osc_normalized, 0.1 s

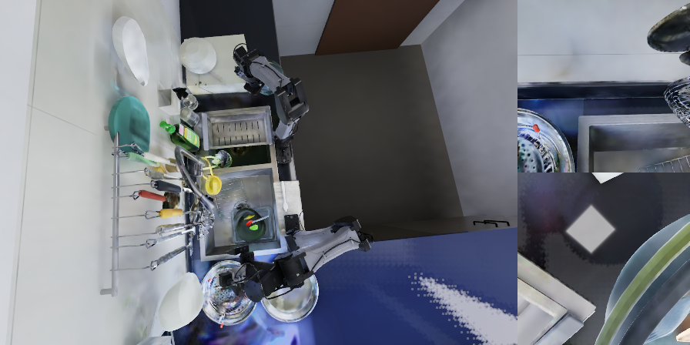R 102 -491 133, -18 -16 -97, -64 -73 24, 9. L 277 269 319, 84 -3 -55, -2 -100 2, 92. Camera 154 74 1065, -1 -16 -99, -100 9 0

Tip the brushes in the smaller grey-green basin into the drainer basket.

[0.001, -0.003, 0.006, -0.007, -0.004, 0.001, 1.00, 0.000, 0.000, 0.000, 0.000, 0.000, 0.000, -1.00]
